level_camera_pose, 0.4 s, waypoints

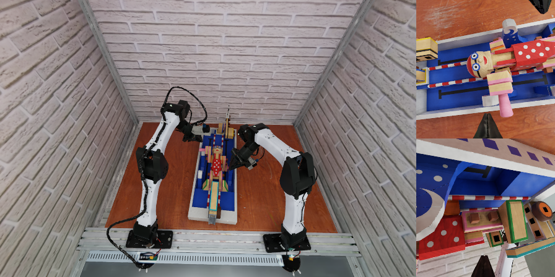R 118 735 406, -57 74 -36, 29 -23 -93, 0. L -34 687 541, 60 79 -6, -22 10 -97, 0. Camera 890, 1 78 63, 100 -1 0
R530684352443574464529477407000 L492672385560579494478510403000

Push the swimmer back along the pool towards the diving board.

R529681348443574466528479406000 L492673389562579499480514403000
